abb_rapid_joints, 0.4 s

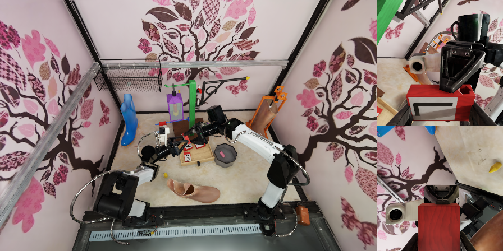R joints 35 102 91 -30 -52 86, 298 69 284, -8 90 -42, -48 -40 -78, 41. L joints -16 82 24 74 46 -51, 295 87 272, 43 -88 18, -76 -24 61, 65. Camera -137 84 911, 64 -3 -77, -4 -100 0
T_ROB_R: MoveAbsJ [35.3,102.2,90.9,-30.4,-51.8,86.2], vmax, fine, tool0;
T_ROB_R: g_MoveTo 41.4;
T_ROB_L: MoveAbsJ [-16.2,81.6,24.4,73.7,46.4,-50.8], vmax, fine, tool0;
T_ROB_L: g_MoveTo 65.3;

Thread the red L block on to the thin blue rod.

T_ROB_R: MoveAbsJ [35.3,102.2,90.5,-30.0,-51.9,86.6], vmax, fine, tool0;
T_ROB_R: g_MoveTo 54.3;
T_ROB_L: MoveAbsJ [-16.4,81.6,24.3,74.7,45.8,-50.6], vmax, fine, tool0;
T_ROB_L: g_MoveTo 24.6;
